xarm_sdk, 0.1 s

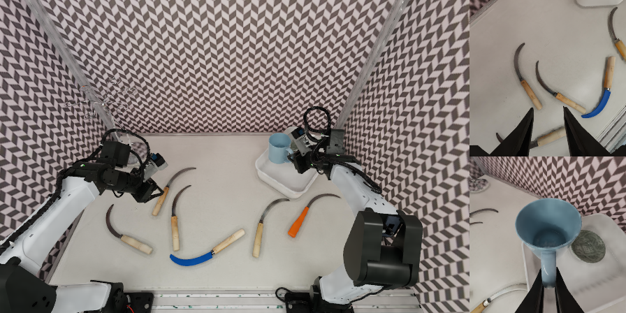R 448 -266 190, 64 43 -63, 57 -82 2, 14. L 317 215 184, 34 -38 -86, -70 -72 4, 45. Camera -42 -57 798, 63 1 -78, 0 -100 -1
right.set_servo_cartesian([448.5, -266.2, 189.8, 178.2, -50.8, 36.1])
right.set_gripper_position(122)
left.set_servo_cartesian([317.1, 215.5, 183.6, 177.6, -30.4, -43.1])
left.set_gripper_position(401)

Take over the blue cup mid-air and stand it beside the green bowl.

right.set_servo_cartesian([458.7, -280.4, 167.6, 181.3, -51.3, 41.2])
right.set_gripper_position(0)
left.set_servo_cartesian([306.1, 252.5, 182.6, 179.4, -28.6, -34.3])
left.set_gripper_position(406)
